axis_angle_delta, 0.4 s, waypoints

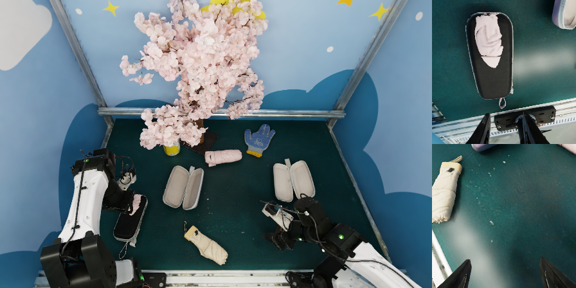R 156 -144 108, 36 55 -75, 83 -56 -1, 78. L 199 346 142, -2 -7 -100, -18 -98 7, 35. Camera -122 67 891, 63 -3 -78, -1 -100 3

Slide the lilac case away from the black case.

right position: 0.5 0.5 1.1; rotation: 0.59 -0.80 0.01 2.6; gripper: 8.0
left position: 0.0 0.0 0.0; gripper: 3.6
